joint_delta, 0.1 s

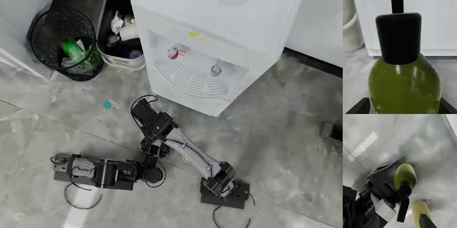R joints 58 106 109 -87 -1 19, 183 -1 202, 2 10 -100, 64 -77 -6, 47. L joints -88 127 33 72 -78 -20, 179 -9 42, 98 -18 -7, -18 -98 -4, 75. Camera 81 -69 1447, 13 2 -99, 15 -99 0

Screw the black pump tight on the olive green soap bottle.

R504511501476519503501 L498502497524496510492
